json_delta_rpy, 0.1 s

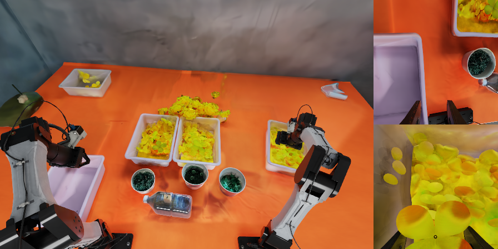R 454 -512 101, 43 -11 -90, -28 -96 -2, 70. L 231 399 245, 31 -18 -93, -8 -98 16, 33. Camera -88 15 834, 66 -1 -75, 2 -100 3

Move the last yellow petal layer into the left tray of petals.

{"right": {"position": {"x": 0.5, "y": 0.1, "z": 3.5}, "rotation": {"roll": -0.2, "pitch": -0.2, "yaw": 0.0}, "grip": 0.71}}
